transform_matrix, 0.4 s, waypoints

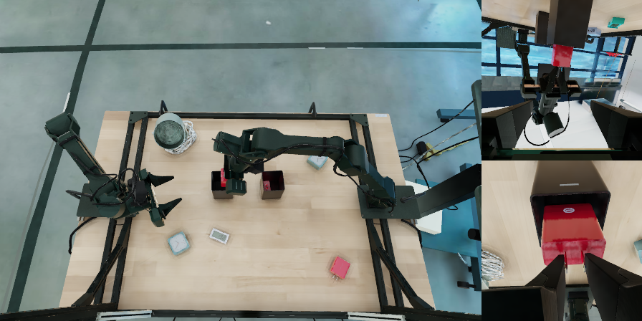R 51 82 169, -1 43 -90, -100 -5 -1, 15. L -10 243 181, 40 -92 -6, 91 40 -14, 80. Camera -302 38 1056, 41 -1 -91, 0 -100 1
right matrix: 0.045 -0.999 -0.015 0.051 -0.902 -0.047 0.430 0.082 -0.430 -0.006 -0.903 0.169; gripper: 0.015
left matrix: -0.148 0.906 0.397 -0.010 -0.002 0.401 -0.916 0.243 -0.989 -0.136 -0.057 0.181; gripper: 0.080

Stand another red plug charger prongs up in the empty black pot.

right matrix: 0.044 -0.999 -0.016 0.053 -0.914 -0.047 0.403 0.081 -0.404 -0.003 -0.915 0.142; gripper: 0.000
left matrix: -0.147 0.907 0.395 -0.010 -0.001 0.399 -0.917 0.243 -0.989 -0.136 -0.058 0.181
